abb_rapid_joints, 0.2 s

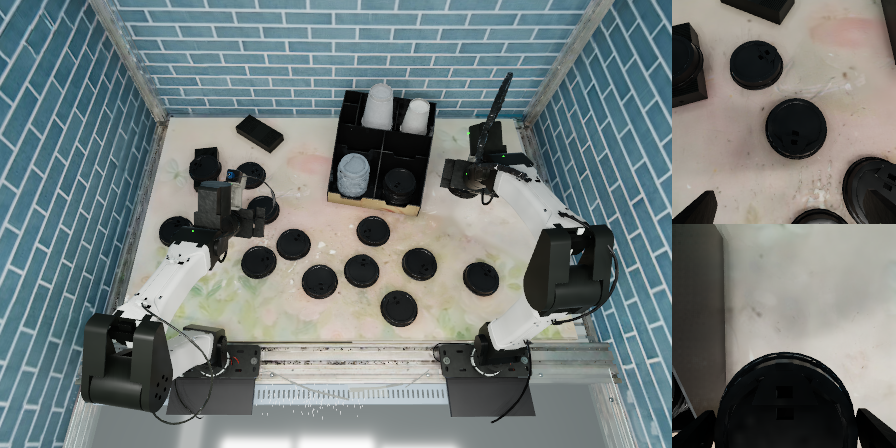R joints 5 95 72 -37 8 15, 412 -291 132, 49 -9 -87, -21 -98 -1, 90. L joints -8 67 37 -16 0 0, 324 257 121, 68 -10 -72, -15 -99 0, 94. Camera -139 46 936, 47 -1 -88, 0 -100 1
T_ROB_R: MoveAbsJ [4.7,94.7,71.7,-37.1,7.8,15.4], vmax, fine, tool0;
T_ROB_R: g_MoveTo 90.4;
T_ROB_L: MoveAbsJ [-7.8,66.8,36.8,-15.9,0.1,0.4], vmax, fine, tool0;
T_ROB_L: g_MoveTo 93.9;

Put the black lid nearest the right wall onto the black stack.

T_ROB_R: MoveAbsJ [12.1,92.3,71.9,-40.7,13.7,25.7], vmax, fine, tool0;
T_ROB_R: g_MoveTo 87.9;
T_ROB_L: g_MoveTo 94.2;
